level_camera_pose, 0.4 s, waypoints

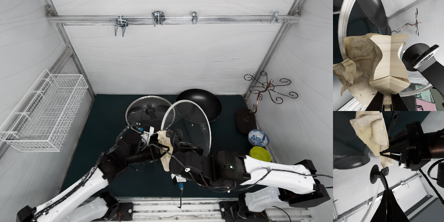R 43 534 291, -35 48 80, -90 -41 -15, 5. L 6 635 321, 84 39 38, 48 -86 -17, 9. Camera 883, 1 76 65, 100 -1 0
R511633323465548580410459485005 L501659330584539538548414483009

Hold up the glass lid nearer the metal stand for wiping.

R511633323465547581410459485000 L502660328583540538548414485000
